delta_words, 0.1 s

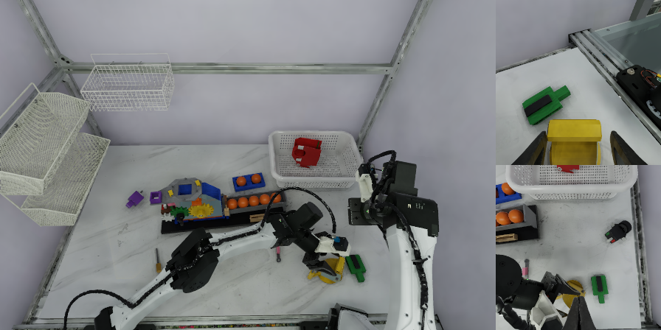R 300 623 372, -1 86 51, 100 0 1, 0. L 276 807 299, 78 49 -40, -46 -1 -89, 59. Camera 891, 1 76 65, 100 -1 0

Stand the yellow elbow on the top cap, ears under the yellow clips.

L right 7 down 1 away 3 ccw 2 open 1
